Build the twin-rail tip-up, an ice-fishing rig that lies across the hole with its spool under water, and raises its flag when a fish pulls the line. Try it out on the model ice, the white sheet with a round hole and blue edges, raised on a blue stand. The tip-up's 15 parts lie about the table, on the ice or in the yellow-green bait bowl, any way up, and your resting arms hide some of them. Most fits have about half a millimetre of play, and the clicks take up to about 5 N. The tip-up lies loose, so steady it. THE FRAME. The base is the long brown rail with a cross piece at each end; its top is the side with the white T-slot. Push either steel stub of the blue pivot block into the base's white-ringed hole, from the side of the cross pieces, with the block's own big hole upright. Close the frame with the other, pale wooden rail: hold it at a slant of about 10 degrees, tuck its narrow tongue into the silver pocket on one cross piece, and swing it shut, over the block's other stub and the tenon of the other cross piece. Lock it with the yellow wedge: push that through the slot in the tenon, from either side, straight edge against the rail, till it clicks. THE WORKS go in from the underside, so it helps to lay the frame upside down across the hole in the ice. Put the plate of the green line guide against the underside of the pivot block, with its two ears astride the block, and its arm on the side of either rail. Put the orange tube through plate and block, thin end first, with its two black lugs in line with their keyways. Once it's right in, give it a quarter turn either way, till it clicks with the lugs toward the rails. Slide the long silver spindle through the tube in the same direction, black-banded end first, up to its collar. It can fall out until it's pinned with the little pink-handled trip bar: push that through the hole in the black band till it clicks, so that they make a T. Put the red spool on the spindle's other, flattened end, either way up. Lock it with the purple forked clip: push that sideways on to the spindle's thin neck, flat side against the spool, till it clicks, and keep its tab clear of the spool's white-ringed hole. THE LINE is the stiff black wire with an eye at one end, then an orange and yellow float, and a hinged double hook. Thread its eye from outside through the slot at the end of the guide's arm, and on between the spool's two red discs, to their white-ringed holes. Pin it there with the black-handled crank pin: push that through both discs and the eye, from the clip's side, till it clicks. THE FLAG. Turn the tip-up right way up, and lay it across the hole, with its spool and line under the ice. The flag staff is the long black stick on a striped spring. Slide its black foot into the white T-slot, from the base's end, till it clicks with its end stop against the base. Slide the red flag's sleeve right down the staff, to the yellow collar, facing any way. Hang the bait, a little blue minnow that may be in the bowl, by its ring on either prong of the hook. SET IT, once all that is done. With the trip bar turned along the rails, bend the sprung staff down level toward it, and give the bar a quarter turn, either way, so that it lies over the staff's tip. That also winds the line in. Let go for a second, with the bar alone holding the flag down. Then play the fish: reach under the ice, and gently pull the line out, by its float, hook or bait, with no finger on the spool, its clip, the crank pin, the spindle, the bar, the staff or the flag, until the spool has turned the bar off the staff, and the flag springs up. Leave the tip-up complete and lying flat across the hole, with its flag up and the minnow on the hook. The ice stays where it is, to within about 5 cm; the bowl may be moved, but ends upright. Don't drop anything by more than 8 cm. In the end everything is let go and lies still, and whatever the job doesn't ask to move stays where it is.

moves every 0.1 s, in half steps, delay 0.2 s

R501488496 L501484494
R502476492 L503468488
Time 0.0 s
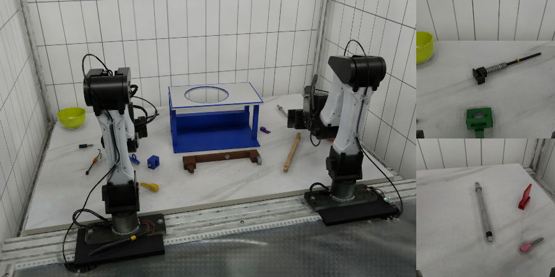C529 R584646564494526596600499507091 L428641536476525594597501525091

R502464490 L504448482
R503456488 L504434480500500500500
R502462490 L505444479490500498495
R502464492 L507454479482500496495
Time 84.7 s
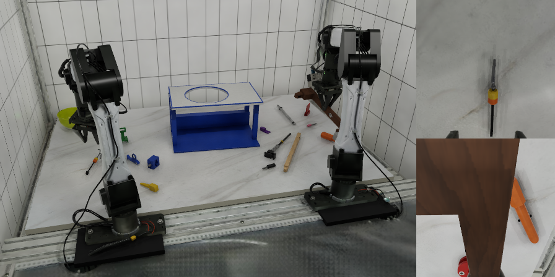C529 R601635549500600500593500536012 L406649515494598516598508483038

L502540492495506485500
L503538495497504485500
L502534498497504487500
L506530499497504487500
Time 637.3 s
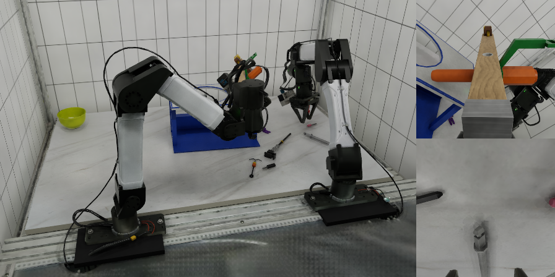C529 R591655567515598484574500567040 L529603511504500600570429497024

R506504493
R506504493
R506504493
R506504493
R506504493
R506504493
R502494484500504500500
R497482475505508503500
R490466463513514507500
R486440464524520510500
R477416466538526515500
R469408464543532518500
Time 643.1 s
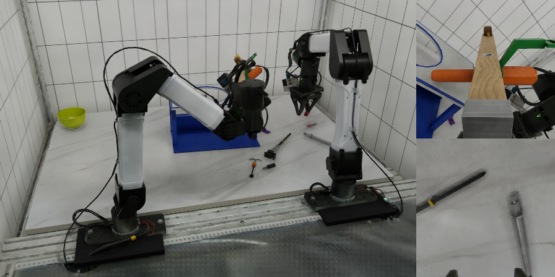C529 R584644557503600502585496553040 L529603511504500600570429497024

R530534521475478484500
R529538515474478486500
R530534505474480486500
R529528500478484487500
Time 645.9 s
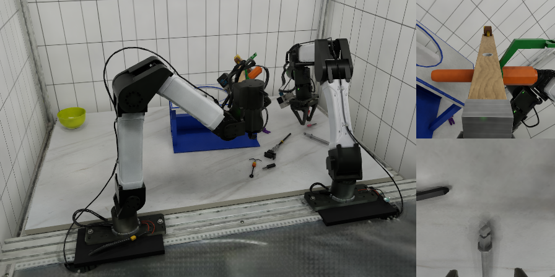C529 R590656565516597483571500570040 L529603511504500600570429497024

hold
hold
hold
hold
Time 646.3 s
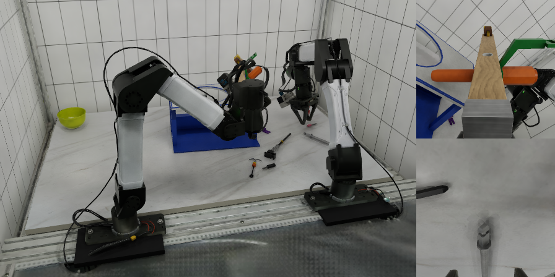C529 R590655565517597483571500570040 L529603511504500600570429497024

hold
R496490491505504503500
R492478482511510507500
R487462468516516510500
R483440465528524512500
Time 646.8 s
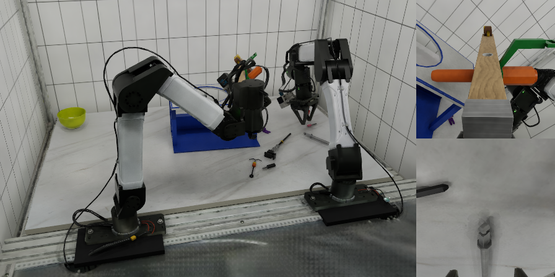C529 R590656564517597481571501570040 L529603511504500600570429497024

R475418466537530517500
R469414462542534522500
R466416460542538524500
R467422456542540524500
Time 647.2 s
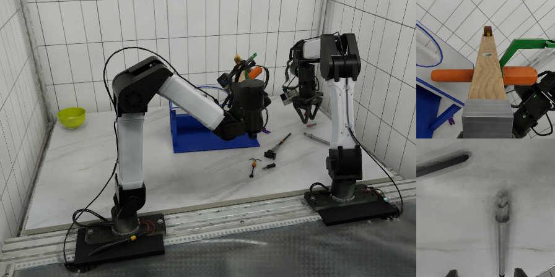C529 R590647556512599490578497562040 L529603511504500600570429497024

R465426457541540526500
R463428455541538526500
R461430456539538525500
R462432459539536527500
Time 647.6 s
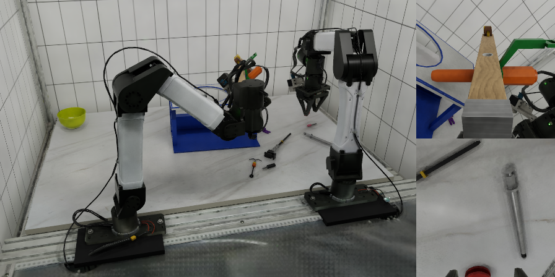C529 R587635546504600506588494547040 L529603511504500600570429497024

R465440465536534524500
R468446470532530523500
R470456479528526521500
R475462482524524520500
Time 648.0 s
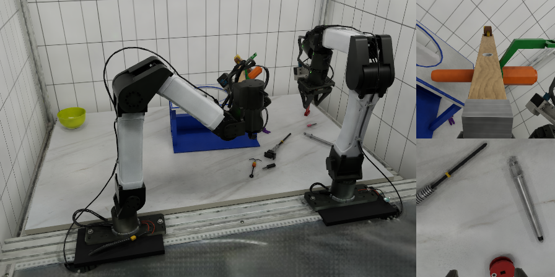C529 R584625538498598522594495532040 L529603511504500600570429497024

R481474494519518517500
R485484503513512513500
R486492507510506510500
R486494507510504508500
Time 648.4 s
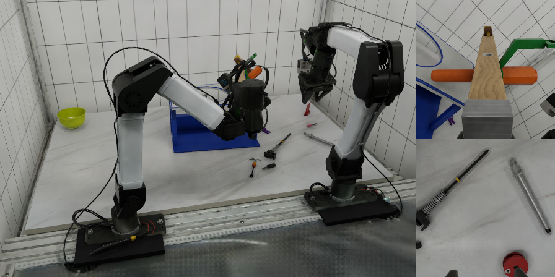C529 R582621535496596528597497524040 L529603511504500600570429497024

R486494507510502508500
R486494507510502508500
R486494507510502508500
R486494507510502508500
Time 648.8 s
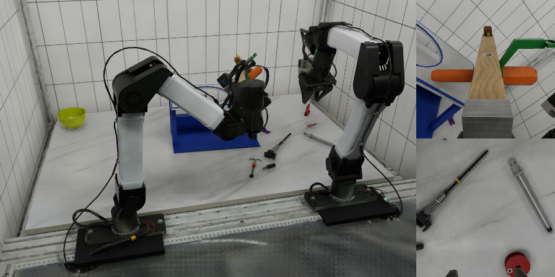C529 R582621535496596528597497523040 L529603511504500600570429497024

R486494507510502508500
R486494507510502508500
R486494507510502508500
R488492508511502507500
R492492508509500504500
R494494507505500503500
R497498505
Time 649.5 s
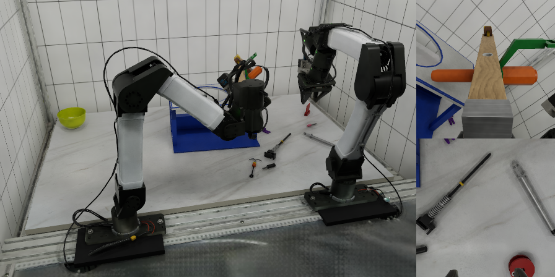C529 R581621535494595532598499522040 L529603511504500600570429497024

R499500504
hold
hold
hold
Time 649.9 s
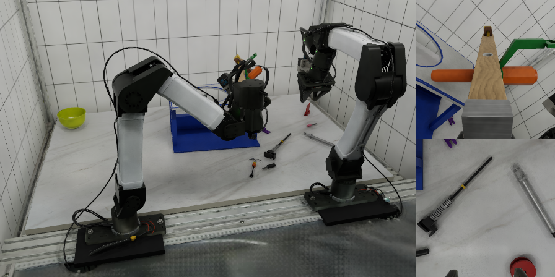C529 R580621536493594532598500522040 L529603511504500600570429497024

hold
hold
hold
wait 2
R502510509495494497500
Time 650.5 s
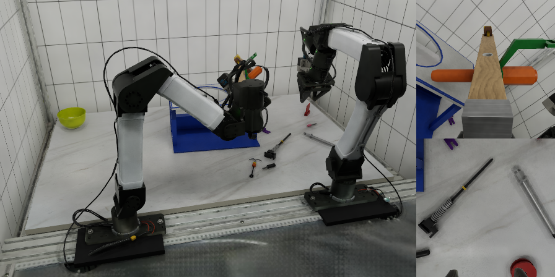C529 R580621536493594532598500522040 L529603511504500600570429497024

R506522518491490494500
R509536531484482490500
R513544542480478487500
R516548555479472485500
R517548561477466485500
R519550564475464482500
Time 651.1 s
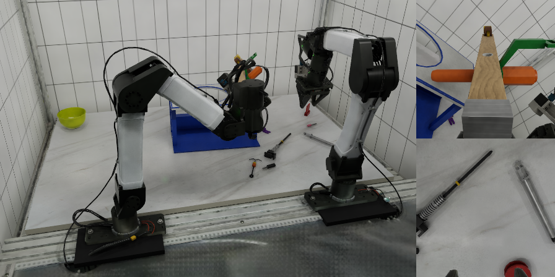C529 R582628540495597522596498528040 L529603511504500600570429497024

R521554562473462482500
R526558557472460479500
R530560550468460478500
R526540528477470483500
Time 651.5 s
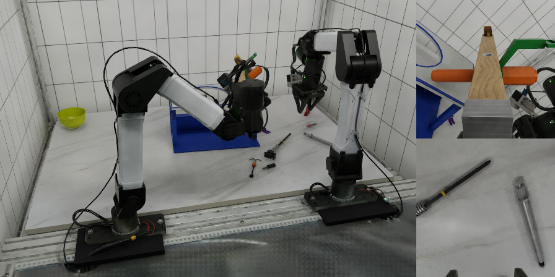C529 R583638551498600509590498543040 L529603511504500600570429497024

R526536520477472485500
R527530516477474485500
R526530522477478485500
R523536515475480484500
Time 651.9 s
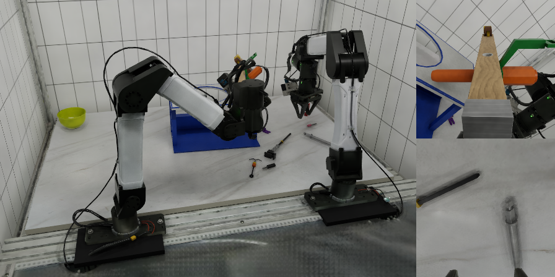C529 R585646558504600500583497556040 L529603511504500600570429497024

R522530503474482486500
R522522501478484487500
R521518499480486489500
R518512492484490490500
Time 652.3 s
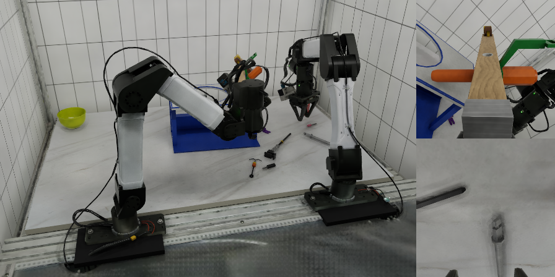C529 R587651564509599493577497563040 L529603511504500600570429497024

R516512491483490492500
R516512491483490492500
R517516496481490492500
R517518496482490490500
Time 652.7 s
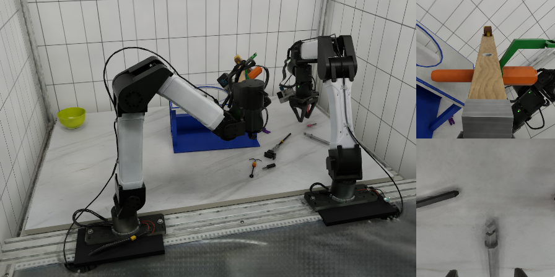C529 R588653565512599491574498567040 L529603511504500600570429497024

R518516492482492490500
R515510487483494492500
R514504485485496493500
R512502484487496493500
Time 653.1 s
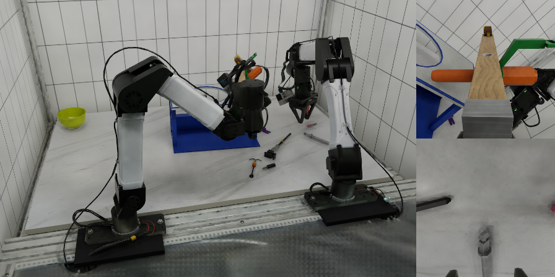C529 R588655567514598489572498569040 L529603511504500600570429497024

R512504484487496495500
R512504484487496495500
R512504484487496495500
R512504484487498495500
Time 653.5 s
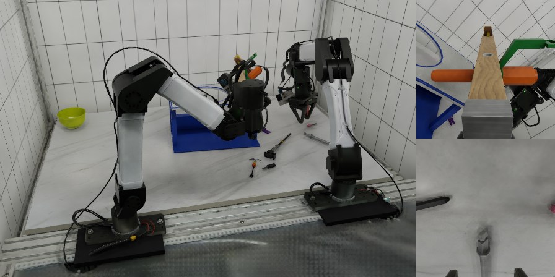C529 R589655567514598488572498569040 L529603511504500600570429497024

R512504484487498495500
R512504484487498495500
R512506484487498495500
R512506484487498495500
R512506484487498495500
R512506484487498495500
R512506484487498495500
R509506486489498495500
R507502487493498496500
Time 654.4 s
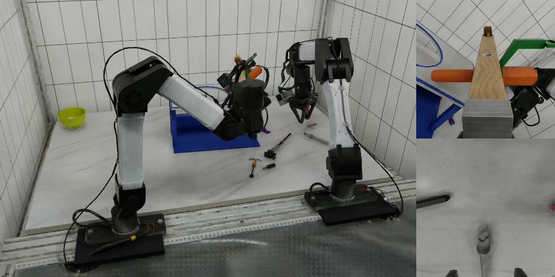C529 R589655567515598486572499570040 L529603511504500600570429497024

R504498493
R503496497
R501498496
hold
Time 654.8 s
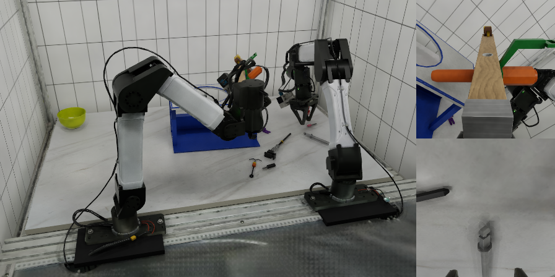C529 R590656565516597483571500570040 L529603511504500600570429497024

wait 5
R496488489503504503500
R494476480509510504500
R489460469516516510500
R483438467528522512500
R474420470537530517500
R471416467543534520500
R467422464542538522500
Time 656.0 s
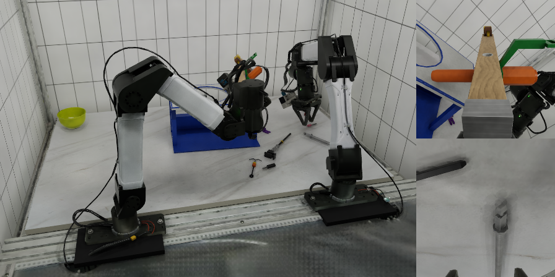C529 R590650557514598487576498565040 L529603511504500600570429497024

R466426462542540524500
R463428463541540526500
R461428463541538526500
R459430462539536527500
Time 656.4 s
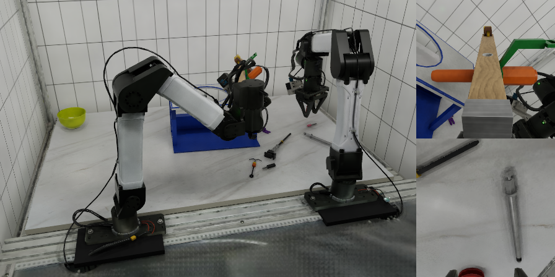C529 R588638548506600503586494550040 L529603511504500600570429497024

R461432463537536527500
R464440469533534526500
R467446474532530523500
R469456481526526520500
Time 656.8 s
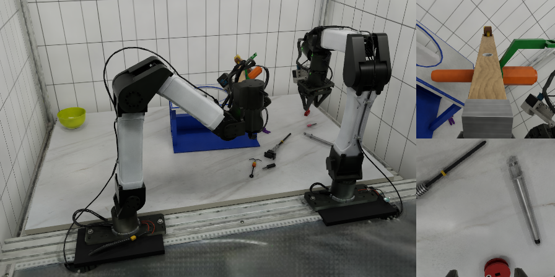C529 R585627539499598519593494535040 L529603511504500600570429497024

R472462486524522520500
R478474497519516515500
R483484504514512511500
R485490511510508510500
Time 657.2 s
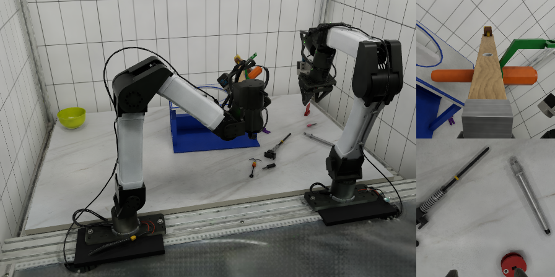C529 R582622534496596528597497525040 L529603511504500600570429497024

R487492513510506508500
R487492513510504508500
R487494513511502507500
R487494513511502507500
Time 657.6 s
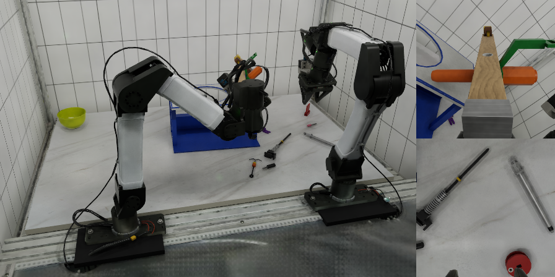C529 R582622534496596528597498523040 L529603511504500600570429497024

R487492513511502507500
R489492514511502507500
R487490513511502507500
R487490513511502507500
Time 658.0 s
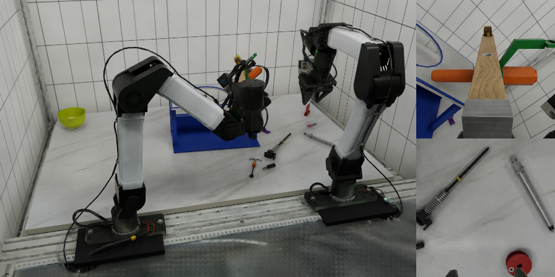C529 R582622534496596528597498522040 L529603511504500600570429497024

R486490515511502507500
R489490514511500507500
R488490516511500507500
R489490514511500507500
R489490514511500507500
R489490514511502507500
R487490513511502507500
R489490514511500507500
R489490514511500507500
R489490514511500507500
R487490513511500507500
R487490513511502507500
R488490516511502507500
R489490514511500507500
R490502524507496504500 L498494502499502494490
R495512534502490502500 L495486503499504487490
R498528547495484497500 L493478503498508481490
R499536557491478496500 L491468502497512475490
R505538569489474493500 L487460505497516467490
R508540576490468492500 L482462506496518462490
R509544580488466491500 L483480504495520460490
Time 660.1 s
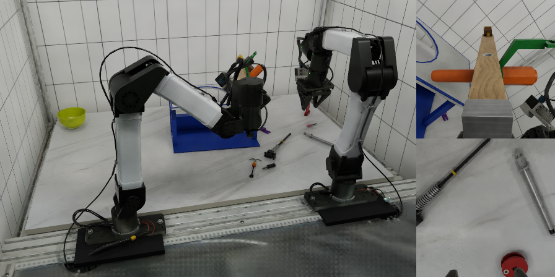C529 R583630539499599515595497531040 L529600511509500600563422494024

R512550576484464488500 L485498501494522462490
R516552575482464488500 L488516499492522463490
R519554570481462485500 L492522500492522463490
R514534546490472490500 L494512499494516470490
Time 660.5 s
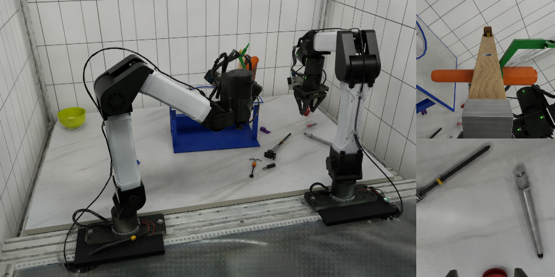C529 R585640550502600502589497546040 L526598512517500598547412492024

R514532538490474492500 L495504497496514472490
R515526534490478492500 L495496497498512473490
R513528542490480492500 L491494496500510473490
R515532534488482491500 L488492497500506473490
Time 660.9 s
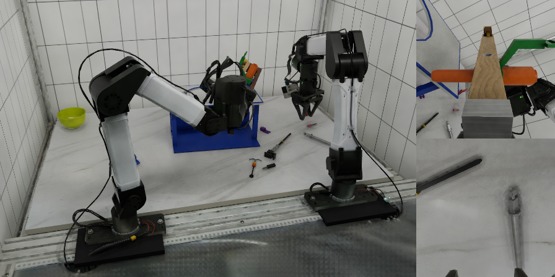C529 R587646557507600494581497559040 L526603512525503597539408493024

R513526523487484493500 L490488498501506476490
R512518521491486494500 L490482500501504476490
R510514519493488494500 L488478499503504476490
R507514514493490496500 L488476499503502478490
